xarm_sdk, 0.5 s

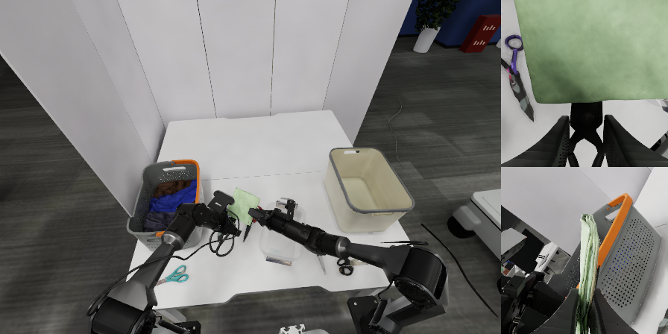R 315 48 281, 58 81 -11, 44 -42 -79, 7. L 300 137 233, 32 -36 -88, -63 -77 9, 26. Camera -94 70 936, 69 -3 -73, -7 -100 -3
right.set_servo_cartesian([315.4, 48.1, 280.7, -97.8, -36.8, -31.2])
right.set_gripper_position(62)
left.set_servo_cartesian([300.1, 136.8, 233.4, 174.2, -28.3, -36.5])
left.set_gripper_position(218)

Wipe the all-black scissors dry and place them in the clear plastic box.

right.set_servo_cartesian([362.0, 8.7, 295.0, -100.1, -37.0, -30.7])
right.set_gripper_position(0)
left.set_gripper_position(0)
